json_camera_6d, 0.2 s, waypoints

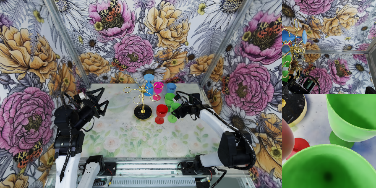R 259 118 878, -42 14 90, 76 -49 43, 80. L -176 13 572, 52 -65 56, 1 -65 -76, 93. Camera 878, 0 -65 -76
{"right": {"position": [0.259, 0.118, 0.878], "rotation": [-0.497, -0.861, -0.103, 0.759, -0.489, 0.430], "gripper": 0.080}, "left": {"position": [-0.176, 0.013, 0.572], "rotation": [-0.856, -0.402, 0.327, 0.015, -0.649, -0.760], "gripper": 0.093}}

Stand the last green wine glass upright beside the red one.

{"right": {"position": [0.260, 0.118, 0.880], "rotation": [-0.485, -0.868, -0.105, 0.764, -0.479, 0.432], "gripper": 0.093}, "left": {"position": [-0.176, 0.013, 0.572], "rotation": [-0.852, -0.407, 0.328, 0.015, -0.647, -0.763], "gripper": 0.093}}
